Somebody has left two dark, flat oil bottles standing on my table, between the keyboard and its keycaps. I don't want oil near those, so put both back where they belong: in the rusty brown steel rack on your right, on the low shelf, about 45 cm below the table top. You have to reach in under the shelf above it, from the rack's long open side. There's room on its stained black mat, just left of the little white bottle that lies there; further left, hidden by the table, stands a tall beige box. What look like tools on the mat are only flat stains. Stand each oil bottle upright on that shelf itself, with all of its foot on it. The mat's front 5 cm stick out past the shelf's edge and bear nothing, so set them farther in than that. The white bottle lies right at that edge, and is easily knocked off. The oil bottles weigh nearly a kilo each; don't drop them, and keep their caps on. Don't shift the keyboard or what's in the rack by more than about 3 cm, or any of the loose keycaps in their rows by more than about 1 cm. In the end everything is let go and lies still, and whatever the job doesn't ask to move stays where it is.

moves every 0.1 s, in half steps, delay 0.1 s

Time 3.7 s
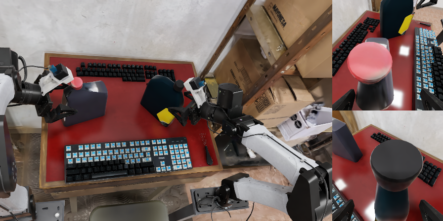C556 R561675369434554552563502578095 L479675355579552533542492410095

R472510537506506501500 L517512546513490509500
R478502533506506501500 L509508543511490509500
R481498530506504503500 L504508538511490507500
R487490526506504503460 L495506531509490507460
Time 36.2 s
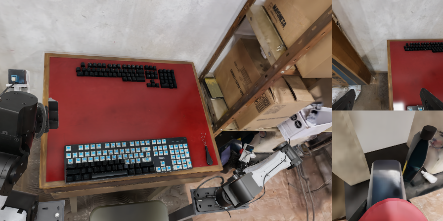C556 R682779373518549585598500480052 L457650336485552584598501517094

R533506597499490492490
R536508601497490492490
R535512597496494496490
R535518591494496499490
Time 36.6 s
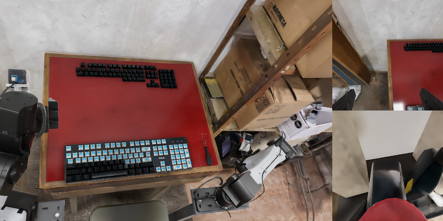C556 R684779389511546588599496490052 L457650336485552584598501517094

R533520581494500501490
R533520575494504501490
R532520569494506499490
R534518567496510498490
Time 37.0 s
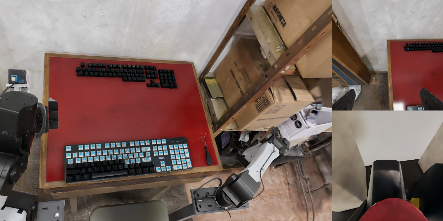C556 R686782402506546588600496496052 L457650336485552584598501517094

R534522554498510496490
R535524542498512496490
R531530523498512496490
R527534509496512498490
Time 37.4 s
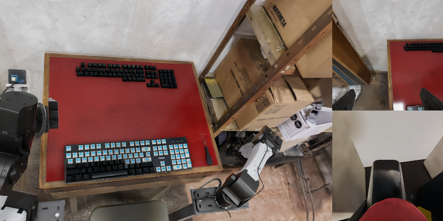C556 R685789409504548588600497496052 L457650336485552584598501517094

R525532503496510498490
R523526503496508498490
R529508509498508496490
R527508505496510498490
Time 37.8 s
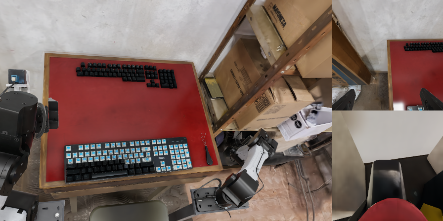C556 R685794409504549587600498496052 L457650336485552584598501517094

R522508501496510498490
R522508501496510498490
R522508501494510499490
R522508499494510499490
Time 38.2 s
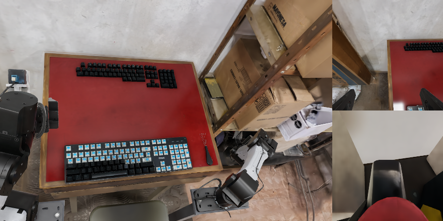C556 R685794409505548588600498496052 L457650336485552584598501517094

R520508498494508499490
R518508496494508501490
R513508494496506500490
R509508495496506500490
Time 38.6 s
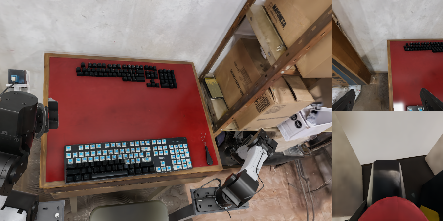C556 R687794410506549587600498494052 L457650336485552584598501517094

R503508494
R501508494
R501508494
R499508494
R499508494
R499508494
R499506494
R498506496
R498506496
R498506496
R499506494
R499506494
R497506494
R498506496
R498506496
R498506496498500500526
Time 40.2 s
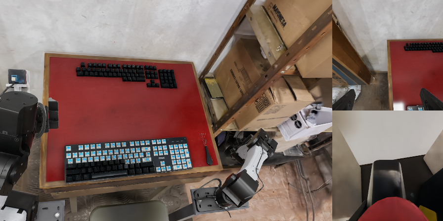C556 R687794410507549587600498493052 L457650336485552584598501517094

R498506496498500500526
R498506496498500500523
R487506495498496504500
R485508496499494506500
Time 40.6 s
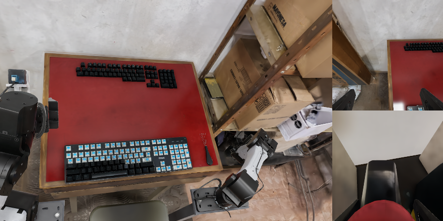C556 R689794410511549586599495490077 L457650336485552584598501517094

R483508496499494506500
R484498482499494506500
R486490467499494506500
R491470443
